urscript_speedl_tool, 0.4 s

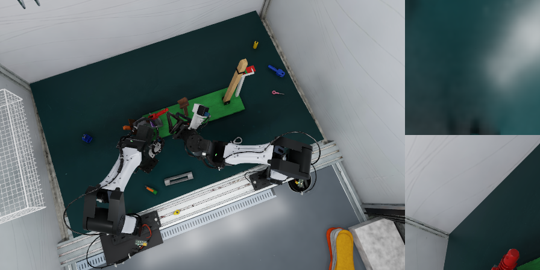R -105 886 299, -59 12 80, 50 83 25, 52. L -238 1075 144, -7 99 -9, 81 0 -58, 30. Camera 1093, 0 97 25, 100 0 0

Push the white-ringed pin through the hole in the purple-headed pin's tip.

speedl(in_tool([0.000, 0.000, 0.000, 0.00, 0.00, 0.00]), a=5) # right
rq_move(111) # right
speedl(in_tool([0.001, -0.001, -0.001, 0.00, 0.01, 0.00]), a=5) # left
rq_move(172) # left
